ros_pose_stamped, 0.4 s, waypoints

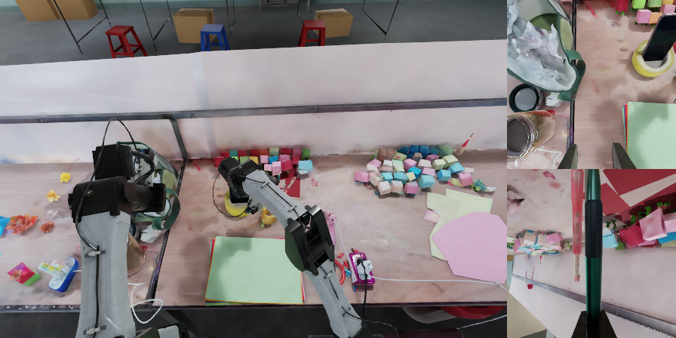R 469 -56 182, 56 -63 -54, 72 69 -6, 10. L 303 277 332, 58 2 -82, 0 -100 -2, 30. Camera -78 12 860, 67 1 -74, -1 -100 -2
right_pose: {position: {x: 0.4689, y: -0.0556, z: 0.1817}, orientation: {x: 0.332, y: 0.812, z: -0.213, w: 0.430}}
right_gripper: {position: 0.0103}
left_pose: {position: {x: 0.3028, y: 0.2767, z: 0.3322}, orientation: {x: -0.953, y: 0.002, z: -0.303, w: 0.011}}
left_gripper: {position: 0.0298}

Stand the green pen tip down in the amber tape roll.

right_pose: {position: {x: 0.4758, y: -0.0577, z: 0.1790}, orientation: {x: 0.308, y: 0.806, z: -0.242, w: 0.443}}
right_gripper: {position: 0.0000}
left_pose: {position: {x: 0.3029, y: 0.2764, z: 0.3319}, orientation: {x: -0.954, y: 0.006, z: -0.300, w: 0.013}}
left_gripper: {position: 0.0300}
